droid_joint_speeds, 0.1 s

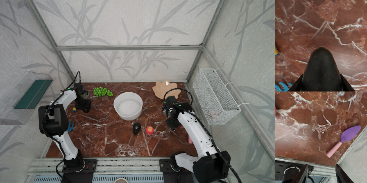R joints 13 69 64 -80 15 -19, 200 -300 166, 13 -22 -97, 50 -83 26, 47. L joints 6 109 82 -55 0 5, 384 345 77, 14 1 -99, 3 -100 -1, 57. Camera -126 -63 886, 64 0 -76, 0 -100 0

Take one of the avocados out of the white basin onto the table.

[0.00, 0.00, 0.00, 0.00, 0.00, 0.00, 0.51, 0.06, 0.12, 0.09, 0.01, 0.03, 0.09, 0.46]
